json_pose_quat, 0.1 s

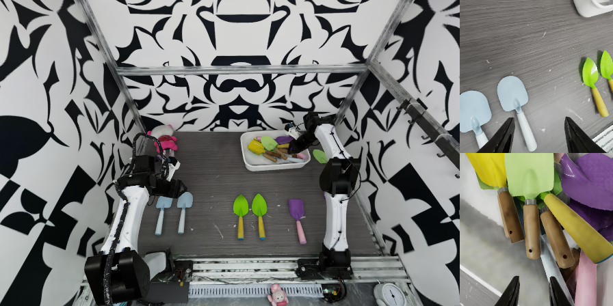R 515 -262 107, 18 30 -94, 55 -82 -16, 33. L 269 264 178, 39 -41 -83, -33 -90 29, 55. Camera -118 63 895, 62 -1 -78, -1 -100 0
{"right": {"position": [0.515, -0.262, 0.107], "rotation": [0.120, -0.945, -0.273, -0.131], "gripper": 0.033}, "left": {"position": [0.269, 0.264, 0.178], "rotation": [0.185, 0.947, -0.128, 0.229], "gripper": 0.055}}

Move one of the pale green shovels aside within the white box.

{"right": {"position": [0.516, -0.258, 0.104], "rotation": [0.121, -0.939, -0.294, -0.133], "gripper": 0.032}, "left": {"position": [0.269, 0.265, 0.178], "gripper": 0.056}}
